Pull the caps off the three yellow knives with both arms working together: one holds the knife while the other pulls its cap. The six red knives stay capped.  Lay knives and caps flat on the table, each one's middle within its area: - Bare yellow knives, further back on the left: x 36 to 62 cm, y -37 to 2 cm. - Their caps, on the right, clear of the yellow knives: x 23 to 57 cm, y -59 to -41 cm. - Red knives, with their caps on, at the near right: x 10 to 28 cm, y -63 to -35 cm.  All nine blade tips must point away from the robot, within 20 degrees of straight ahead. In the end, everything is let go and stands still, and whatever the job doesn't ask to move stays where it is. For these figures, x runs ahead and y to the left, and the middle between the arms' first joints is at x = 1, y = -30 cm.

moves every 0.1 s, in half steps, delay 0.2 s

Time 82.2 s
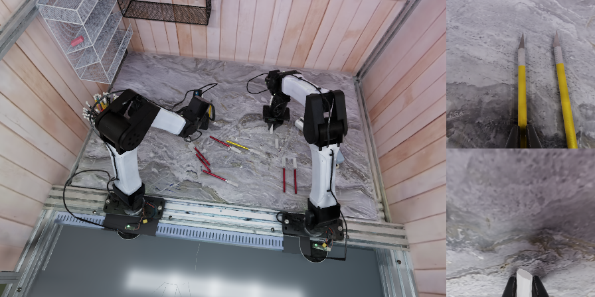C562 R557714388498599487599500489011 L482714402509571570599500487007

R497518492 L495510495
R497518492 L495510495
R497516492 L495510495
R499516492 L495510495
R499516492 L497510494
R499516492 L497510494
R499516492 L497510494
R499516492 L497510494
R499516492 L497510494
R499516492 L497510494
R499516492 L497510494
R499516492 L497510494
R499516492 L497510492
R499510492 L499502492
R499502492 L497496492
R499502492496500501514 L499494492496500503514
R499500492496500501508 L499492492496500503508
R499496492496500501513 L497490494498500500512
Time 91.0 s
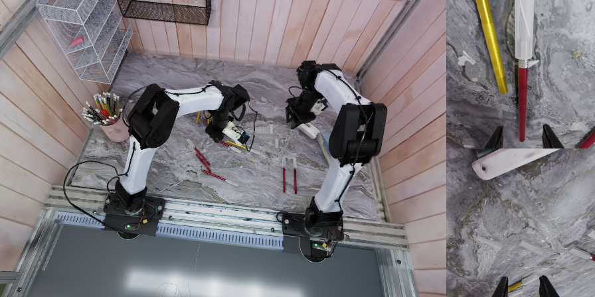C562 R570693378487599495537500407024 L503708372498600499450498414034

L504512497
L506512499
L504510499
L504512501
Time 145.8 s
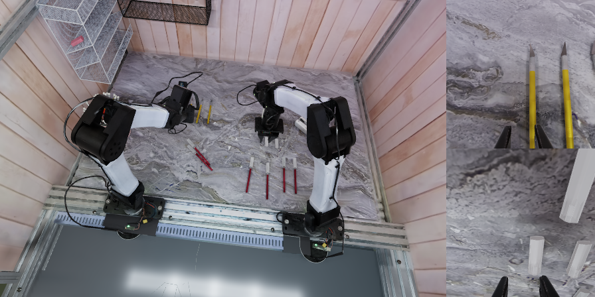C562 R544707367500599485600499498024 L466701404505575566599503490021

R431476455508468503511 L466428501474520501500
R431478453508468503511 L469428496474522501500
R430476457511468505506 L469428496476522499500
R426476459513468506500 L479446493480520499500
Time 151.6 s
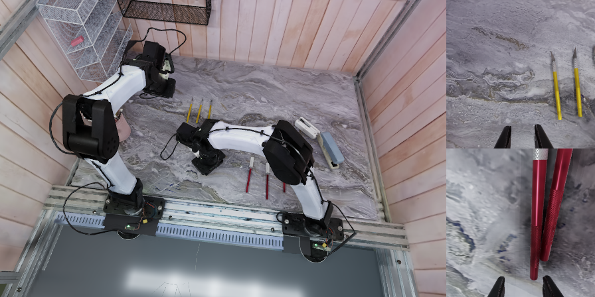C562 R494712340501600499574500567029 L454682407510588546597501478021

R491492509
R491492509
R493494509
R493494509
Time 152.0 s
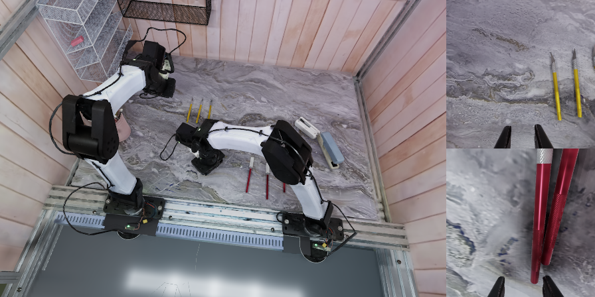C562 R494712340501600499574500568029 L454682408510588547597501478021

R493494509
R493494509
R493494509
R493494509
R493494509
R495494507
R499498506
hold
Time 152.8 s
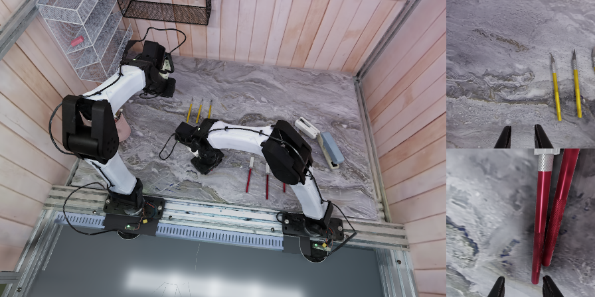C562 R493711340500600499573500568029 L454682408510588547597501478021

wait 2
R504504503500502500500
R507510505500504500500
R506510503
R506516499
R507522495
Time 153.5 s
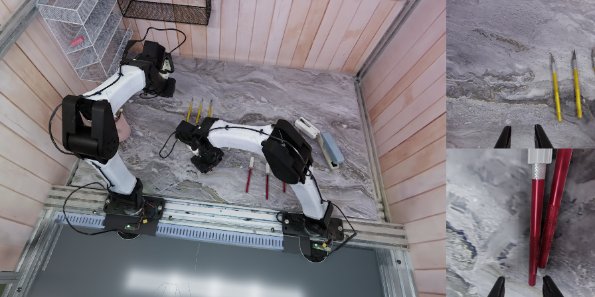C562 R493711342499600500574501567029 L454682408510588547597501478021

R509528495
R511530492
R509530495
R509528495
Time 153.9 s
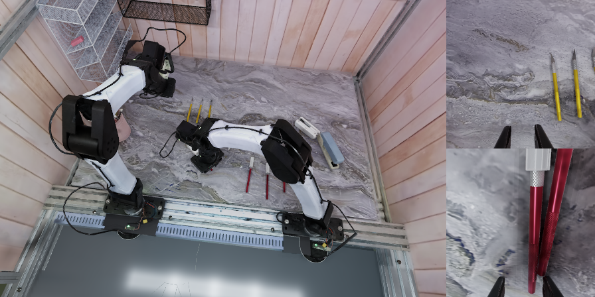C562 R492714342499600500574501567029 L454682408510588547597501478021

R507528495
R509532495
R500500500500500500500
hold
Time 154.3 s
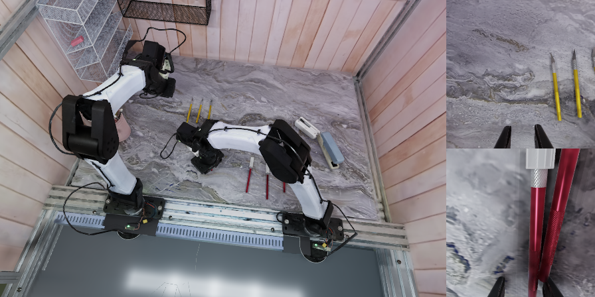C562 R492715342499600500574501567029 L454682408510588547597501478021

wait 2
R498502500500500500471
R498502500500500500471
R498502500500500500489
R500502500500500500494
R500500500500500500494
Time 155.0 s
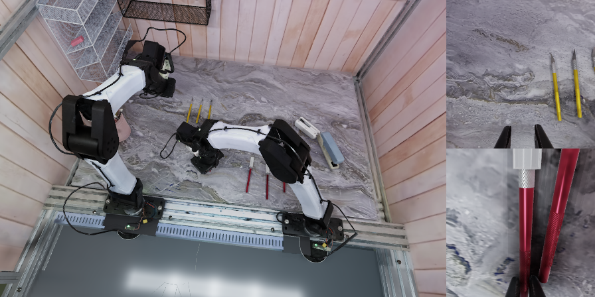C562 R492715342499600500574501567007 L454682408510588547597501478021

R500502500500500500494
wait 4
R500492498
R502482498
R500458500
R502436498
R515424494500504500494
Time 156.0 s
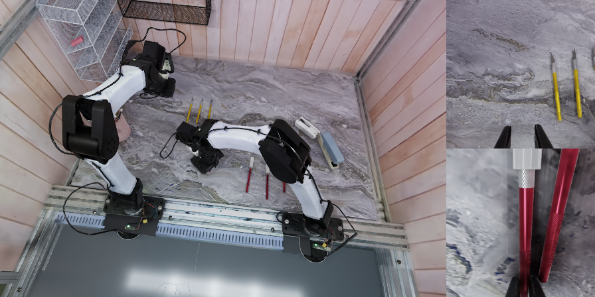C562 R492714342499600500574501567007 L454682408510588547597501478021

R531420488500510498494
R562434478498520498494
R581444473500530502494
R585460472500532502494
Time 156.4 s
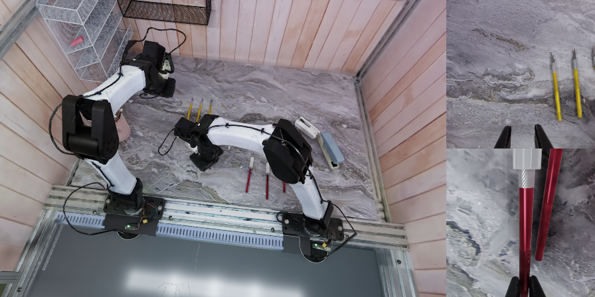C562 R493707342499600500576501566007 L454682408510588547597501478021

R581474473502534502494
R573482476503536504494
R579488473503538504494
R583486475503540506494
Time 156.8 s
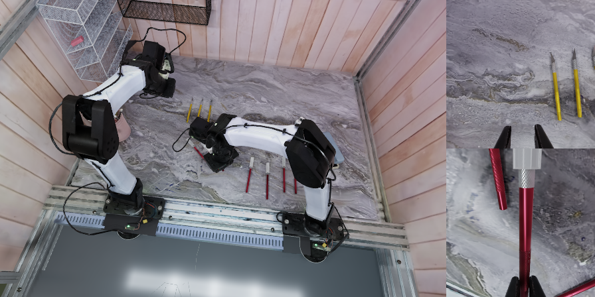C562 R508704337501600498584500554007 L454682408510588547597501478021

R582486477505540505494
R580488477505540505494
R579490475505540505494
R581494473505540505494
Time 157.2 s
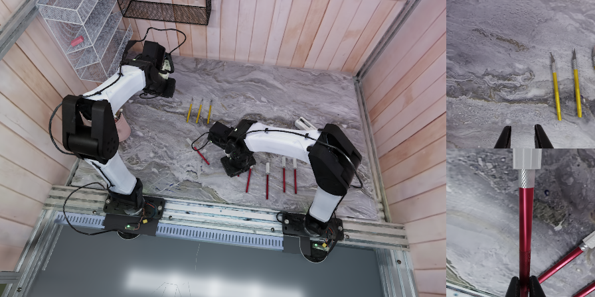C562 R522704333502600498593499537007 L454682408510588547597501478021

R583494473504540503494
R583496473503540504494
R583498475503540504494
R585500472502540502494
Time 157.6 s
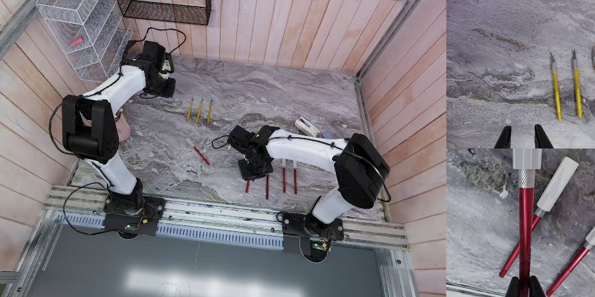C562 R535705329501600498598500519007 L454682408510588547597501478021

R585506470502538502494
R581510469502536502494
R567510473500528500494
R544520480500520500494
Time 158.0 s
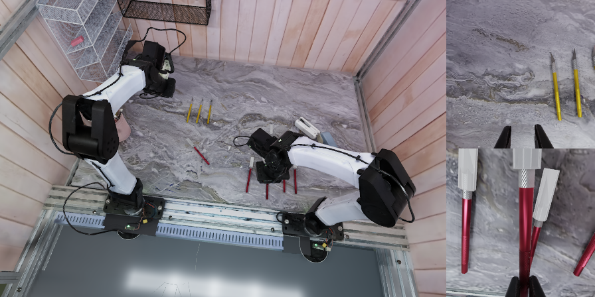C562 R549706325500600499600500499007 L454682408510588547597501478021

R528530484500514500494
R518532487500510500494
R511528492502506502494
R502522500504504503494
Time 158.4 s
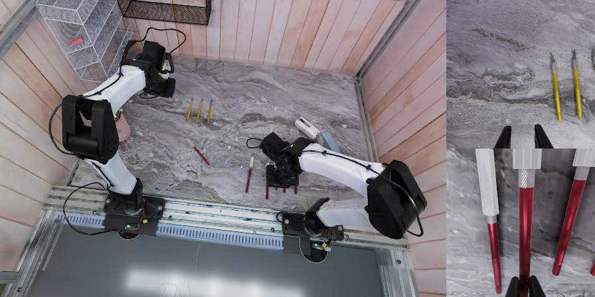C562 R555710323501600497600499491007 L454682408510588547597501478021

R502524498
R503524496
R503522496
R503520496
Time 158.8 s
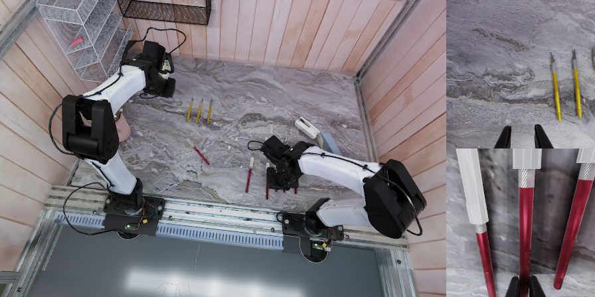C562 R555713323500600499600500491007 L454682408510588547597501478021

R505520495
R505518493
R509516491
R510516487
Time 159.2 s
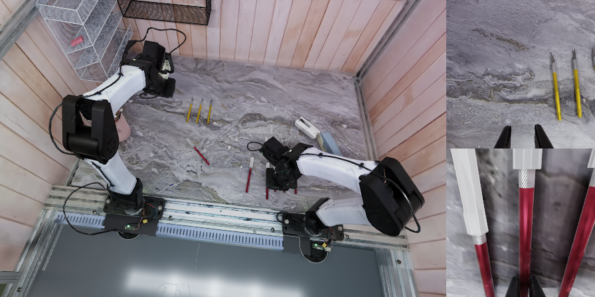C562 R554715324499600500600501491007 L454682408510588547597501478021

R510516487
R510516487
R510516487
R510516487
R510516487
R510516487
R510510487
R510502487
R510500487498502498514
R509500489498502498508
R509496491498502498513
R509494489498502498505
R509484489
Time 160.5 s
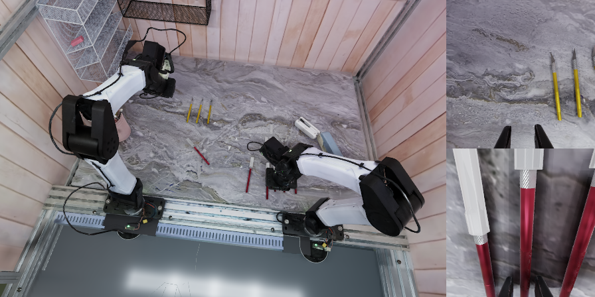C562 R554715324499600500600501491017 L454682408510588547597501478021

R507476491
R501454496
R496436501
R473438510502492500500
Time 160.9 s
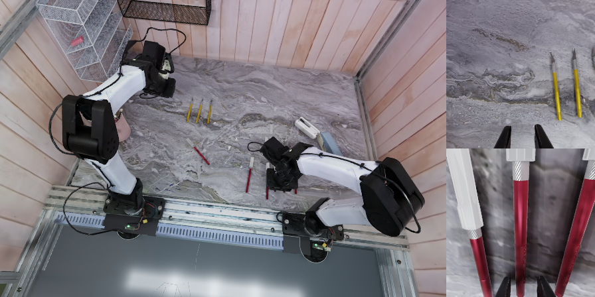C562 R555713323500600498600500490020 L454682408510588547597501478021

R455448514500486498500
R467470506497488496500
R461486509496486497500
R453494514497482496500
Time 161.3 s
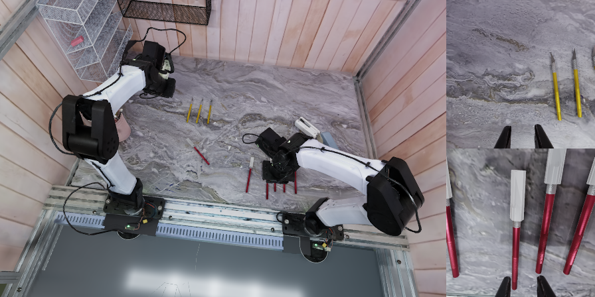C562 R547704328498600501600502496020 L454682408510588547597501478021

R431492525498476498500
R448492519500482500500
R446490521502482502515
R442490522502478502515
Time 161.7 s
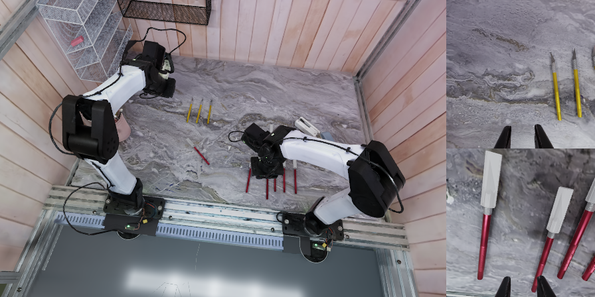C562 R539704331500600498600500505020 L454682408510588547597501478021

R425490530500474502508
R446492521500480500500
R448492519500478500500
R446490517500476500500
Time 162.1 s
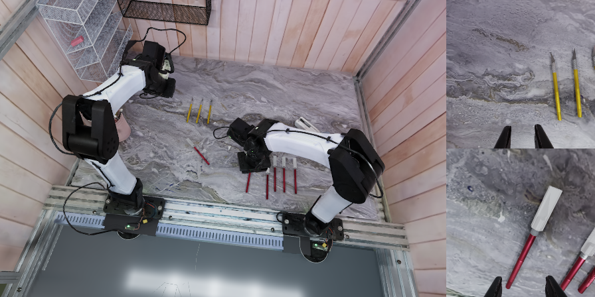C562 R528704337499600499599501515034 L454682408510588547597501478021

R429490526500472500500
R450492515500478500500
R452492515498478498500
R450492515497476496500
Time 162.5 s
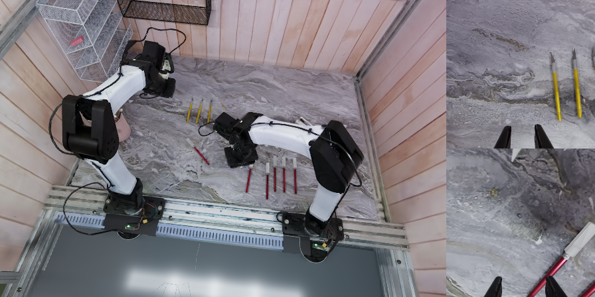C562 R517704342498600500597502526034 L454682408510588547597501478021

R431490525497472496500
R451492511498478498500
R457492508497478496500
R455492510495476495500
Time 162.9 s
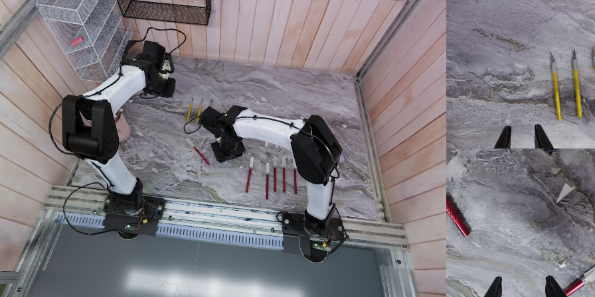C562 R507704348498600501593502536034 L454682408510588547597501478021

R432490521497472496500
R453494510497478496500
R460496503495478495500
R464494503495478493500
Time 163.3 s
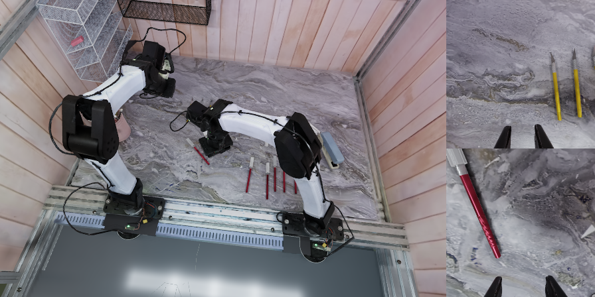C562 R496704353497600501589502546034 L454682408510588547597501478021

R455496510497478494500
R462498505497480494500
R485498492495486493500
R493502491495488493500
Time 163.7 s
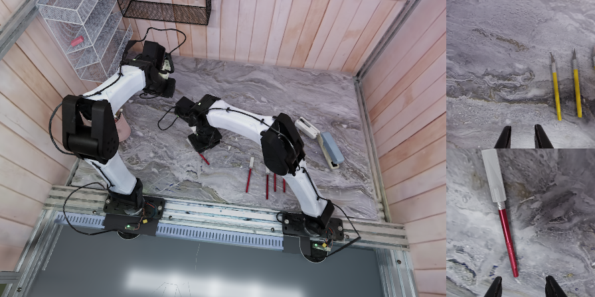C562 R488704357497600501584502554034 L454682408510588547597501478021

R494506489495490495500
R489510493495490495500
R489512493497490496500
R489510491497492496500
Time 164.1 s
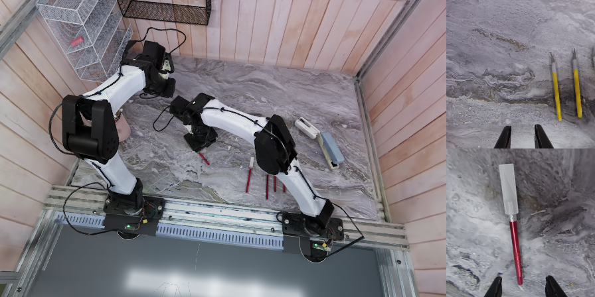C562 R486705358499600500582501558034 L454682408510588547597501478021

R494504489497494496500
R494504489498494498500
R498508488
R500510488
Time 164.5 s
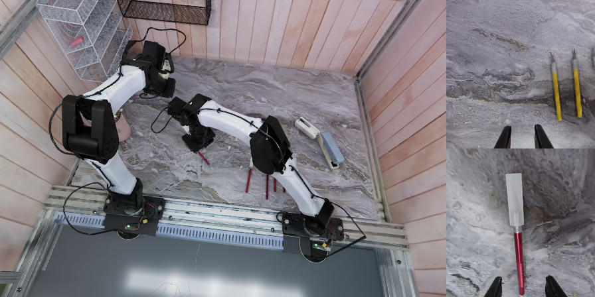C562 R485707359499600500580501560034 L454682408510588547597501478021

R500510488
R502510488
R504510487
R504510485
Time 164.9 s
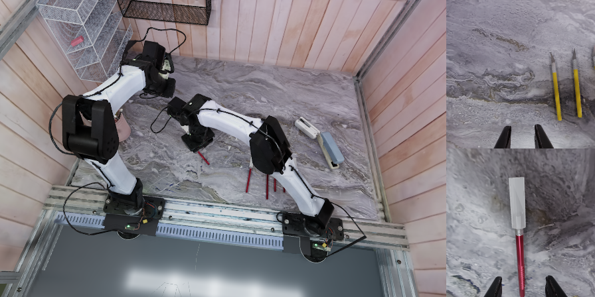C562 R484707359499600500580501560034 L454682408510588547597501478021

R502508488
R501504490
R501504490
R503504492
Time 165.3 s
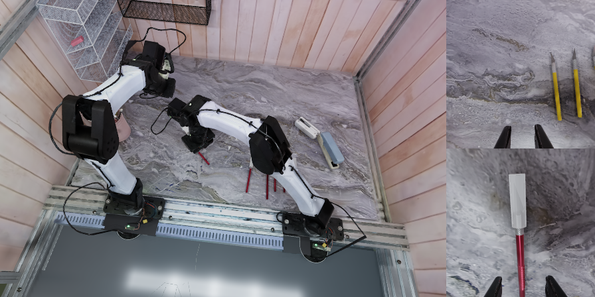C562 R484708358499600500580501561034 L454682408510588547597501478021

R503504492
R503504492
R503504492
R503504490
R501502492
R499500494
R497498496
hold
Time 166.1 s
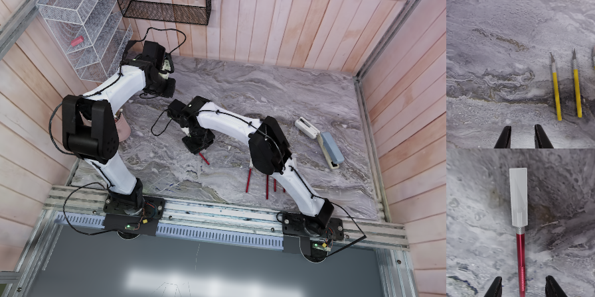C562 R485708358500600499579500561034 L454682408510588547597501478021

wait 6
R498502498
R496508497
R496512497500498500500
R494516497
R496522497
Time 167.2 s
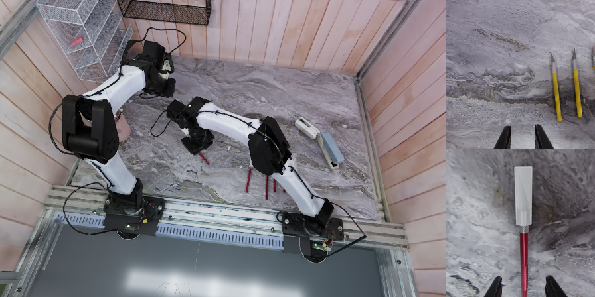C562 R484708357500600499579500561034 L454682408510588547597501478021

R497522496
R500524498
R500524500
R500524500
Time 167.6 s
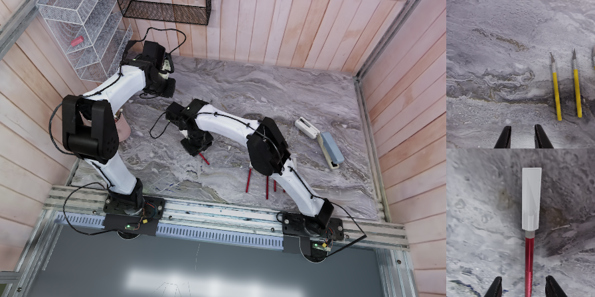C562 R483710356500600499578500562034 L454682408510588547597501478021

R500526500
R500526500
R500526502
R500526502
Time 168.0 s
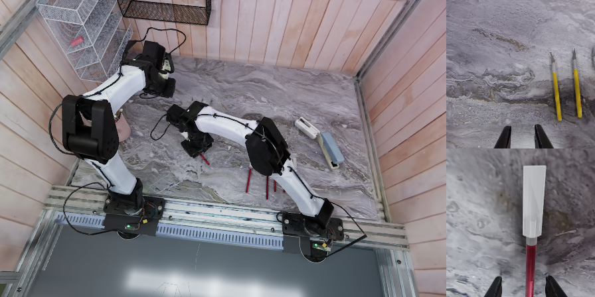C562 R484713356500600499578500562034 L454682408510588547597501478021

R500526502
R500526502
R500500500
hold
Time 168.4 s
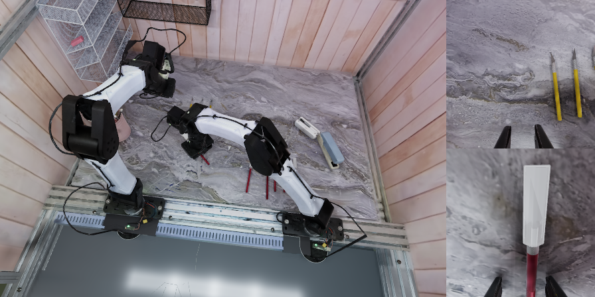C562 R484715356500600499578500562034 L454682408510588547597501478021

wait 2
R498500502500500502466
R498500502500500502466
R498502502500500502485
R498500502500500502494
R498502502500500502494
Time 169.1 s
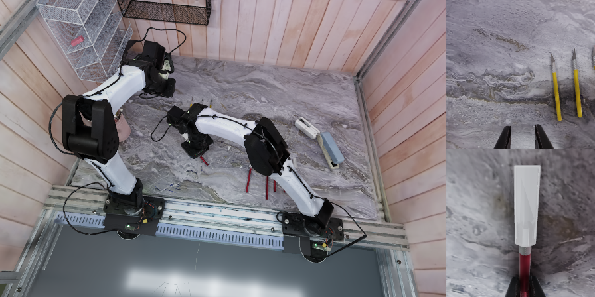C562 R483715356500600499578500562007 L454682408510588547597501478021

R498502502500500500494
R498500502
R498500502
hold
hold
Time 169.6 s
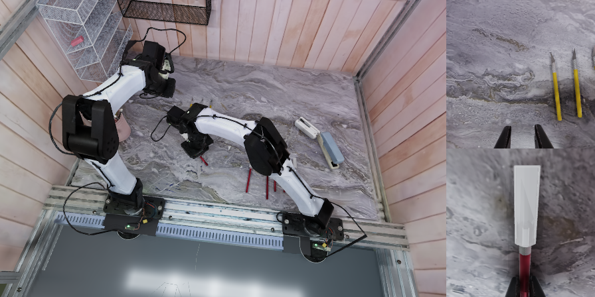C562 R483715356500600499578501562007 L454682408510588547597501478021

R500492500
R500482500
R500458500
R500436500
R510424497500502500494
R523424491
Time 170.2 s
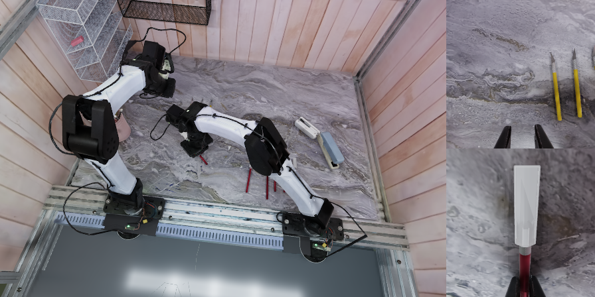C562 R482710357499600500578501562007 L454682408510588547597501478021

R556444480497510496494
R578446477500516500494
R574446482503518504494
R566446495510520511494
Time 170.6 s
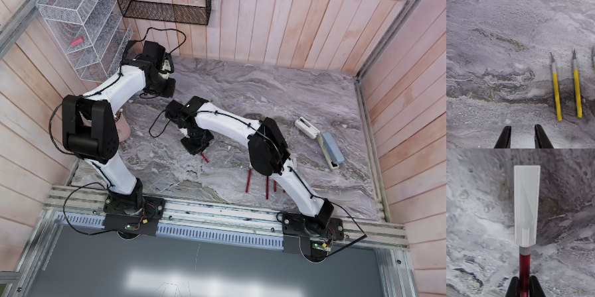C562 R489707353505600496579499561007 L454682408510588547597501478021

R565460501512524513494
R580476493509526509494
R555476501509520509494
R551476503510520513494
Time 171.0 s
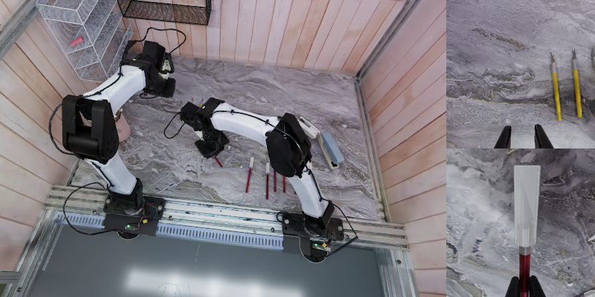C562 R502704349505600495584498554007 L454682408510588547597501478021

R557478501510522513494
R580480491509524509494
R558476498509520509494
R557478501512520511494
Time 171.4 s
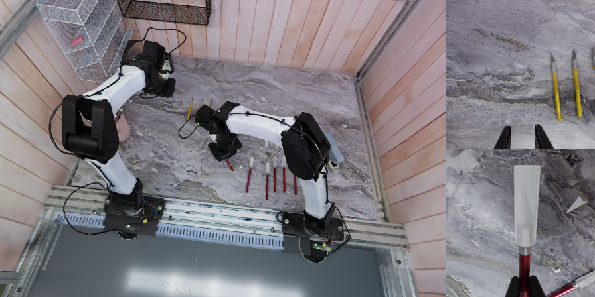C562 R513704347504600495589499546007 L454682408510588547597501478021

R562482496509520509494
R583488487507524507494
R560482494507520507494
R558484494509520507494
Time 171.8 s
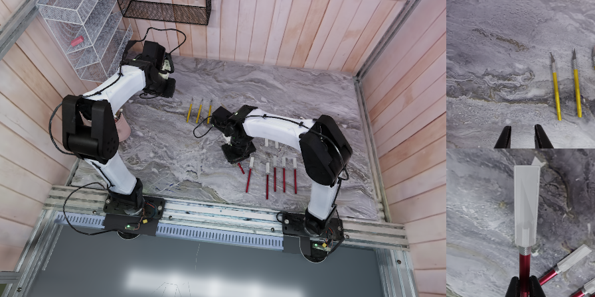C562 R523704344503600496593499537007 L454682408510588547597501478021

R564488493509520507494
R585494485507522505494
R565488491507518505494
R561488492509518505494
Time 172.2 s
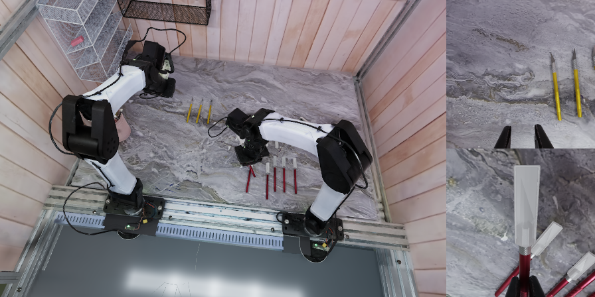C562 R534704342502600496596499528007 L454682408510588547597501478021

R565492489509518505494
R584498481506520503494
R567494489506518503494
R563494490506514503494
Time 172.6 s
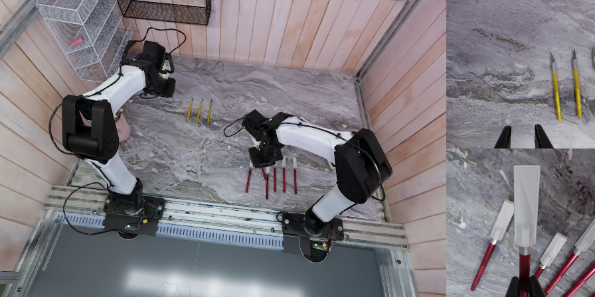C562 R545704339501600496598500518007 L454682408510588547597501478021

R569498485506514503494
R586500478506516501494
R566498483506512501494
R564498483506512501494
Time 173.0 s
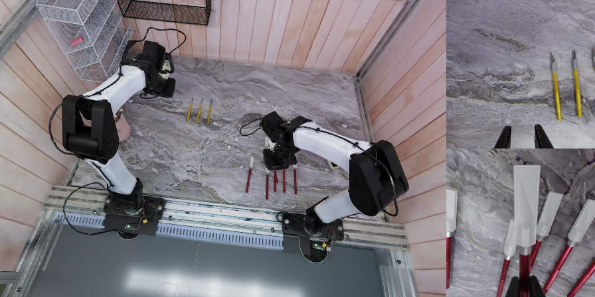C562 R557705337500600497600500508007 L454682408510588547597501478021

R572502478504512501494
R589504474504516499494
R566500479504510499494
R564504477502508500494
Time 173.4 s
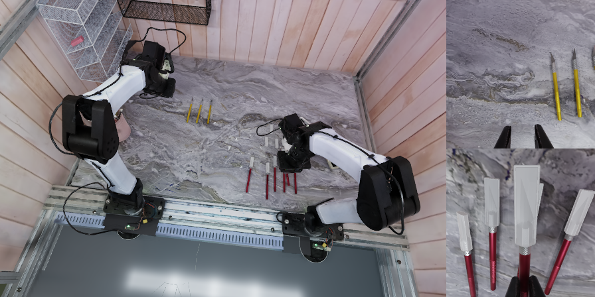C562 R568705335499600499600501497007 L454682408510588547597501478021

R565512475502506500494
R567514473502510500494
R548524479
R529530488
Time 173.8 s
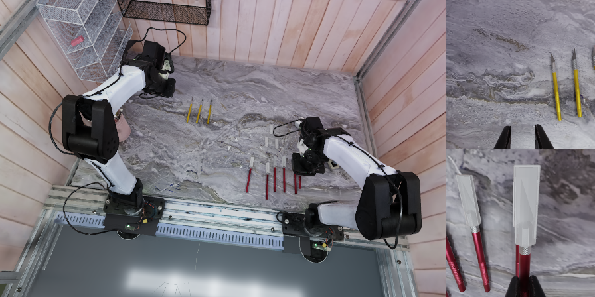C562 R579707332498600498599501488007 L454682408510588547597501478021

R517530494506496499494
R512528500506498499494
R507526505506500497494
R504528503
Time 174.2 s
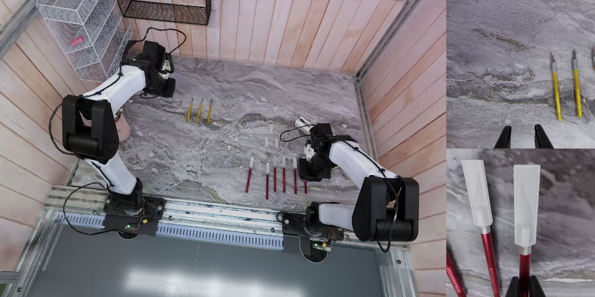C562 R582711330498600498599501489007 L454682408510588547597501478021

R504524501
R506522501506500499494
R506520501506500499494
R504522499
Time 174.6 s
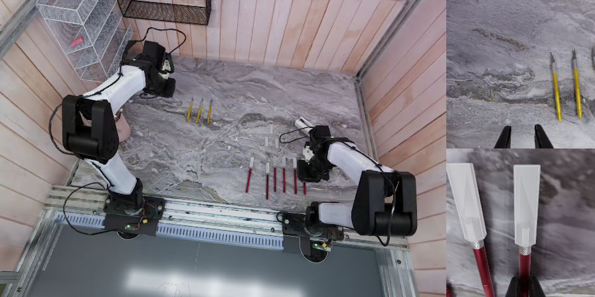C562 R582714331498600498599501489007 L454682408510588547597501478021

R504520497
R505520493
R505520493
R505520493
R505520493
R505520493
R505520493
R505520493
R505520493
R505512493
R505506493
R505504493502502498514
R505502493502502498508
R505500493502502498513
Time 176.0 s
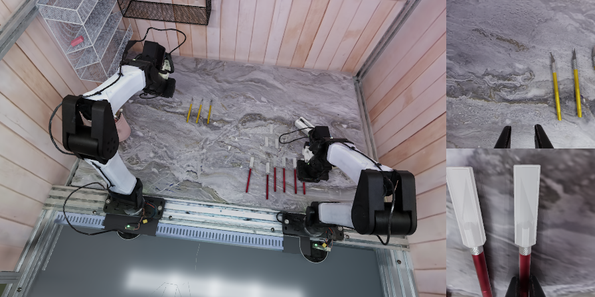C562 R582715331498600499599502490008 L454682408510588547597501478021

R505498493502502498505
R505488493
R507480493
R507456495504502497500
